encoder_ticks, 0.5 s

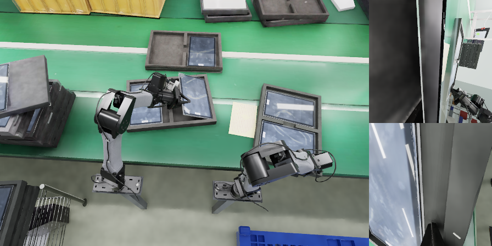R joints -73 79 37 -32 -23 33, 143 -480 30, 46 -12 -88, -86 19 -47, 0. L joints -20 116 68 5 51 -53, 400 -22 77, 15 -88 -45, 7 -44 90, 9. Camera -195 -30 963, 47 2 -88, 6 -100 1
1218,2944,2466,1686,1785,2418,0,1822,3371,2818,2105,2631,1448,9

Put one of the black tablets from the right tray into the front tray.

1231,2961,2438,1742,1760,2448,0,1822,3371,2818,2105,2631,1448,0
